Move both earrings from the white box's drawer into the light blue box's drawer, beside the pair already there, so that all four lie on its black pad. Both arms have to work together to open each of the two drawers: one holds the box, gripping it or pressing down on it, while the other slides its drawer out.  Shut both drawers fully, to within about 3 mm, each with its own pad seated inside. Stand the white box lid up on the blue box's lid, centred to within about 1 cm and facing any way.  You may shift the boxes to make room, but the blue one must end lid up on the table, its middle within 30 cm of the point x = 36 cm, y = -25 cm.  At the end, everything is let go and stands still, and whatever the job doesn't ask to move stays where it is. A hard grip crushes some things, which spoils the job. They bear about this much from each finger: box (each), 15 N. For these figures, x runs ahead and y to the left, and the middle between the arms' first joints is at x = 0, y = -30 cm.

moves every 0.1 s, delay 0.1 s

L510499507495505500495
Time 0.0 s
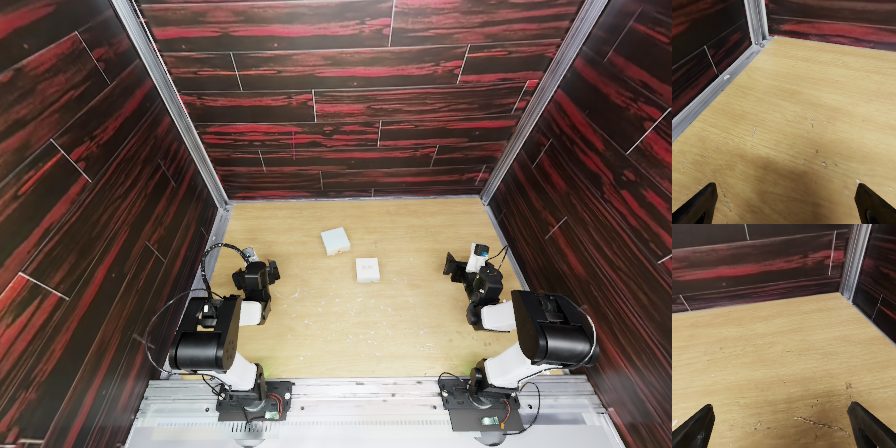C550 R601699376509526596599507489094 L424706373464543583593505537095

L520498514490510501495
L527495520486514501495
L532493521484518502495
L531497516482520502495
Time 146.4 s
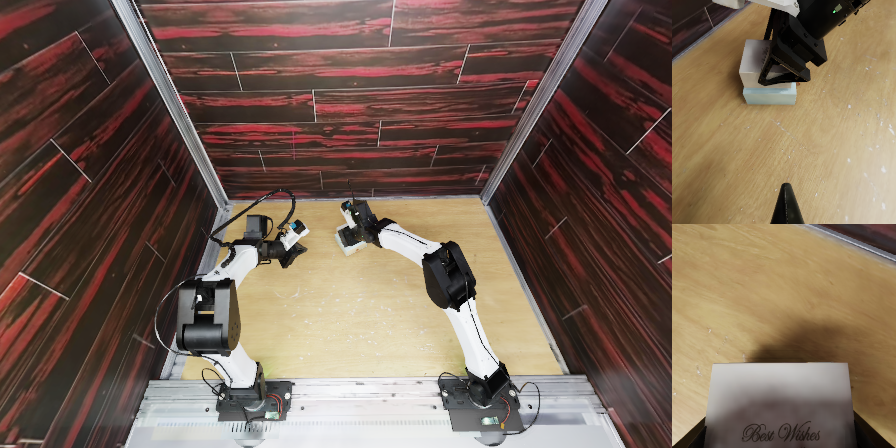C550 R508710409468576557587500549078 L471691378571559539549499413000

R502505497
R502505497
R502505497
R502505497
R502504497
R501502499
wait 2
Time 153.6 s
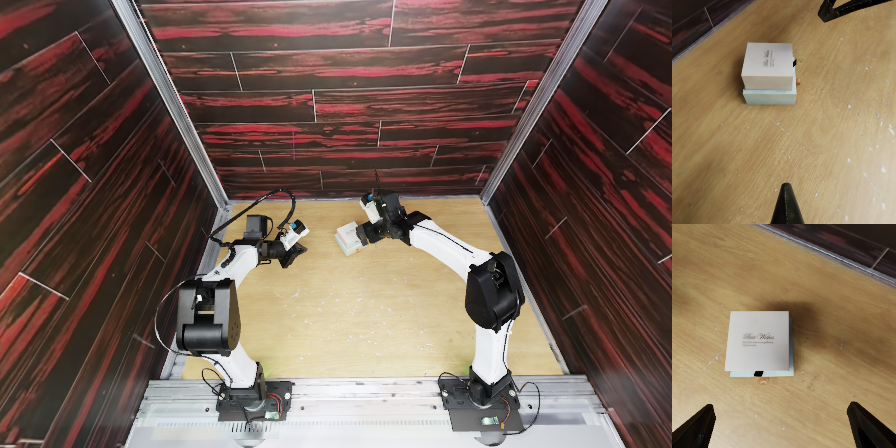C550 R523687396468576556587500549093 L471690378571559539549499413000

done
